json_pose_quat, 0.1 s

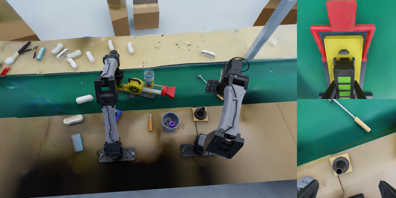R 236 -321 233, 34 -13 -93, -35 -94 1, 92. L 462 229 30, 1 1 -100, 96 -30 0, 23. Camera -193 49 982, 48 -1 -88, -6 -100 -2
{"right": {"position": [0.236, -0.321, 0.233], "rotation": [0.036, 0.967, -0.172, 0.184], "gripper": 0.092}, "left": {"position": [0.462, 0.229, 0.030], "rotation": [0.001, -0.805, -0.593, -0.006], "gripper": 0.023}}

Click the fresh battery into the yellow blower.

{"left": {"position": [0.456, 0.210, 0.028], "rotation": [-0.009, -0.807, -0.590, 0.013], "gripper": 0.020}}
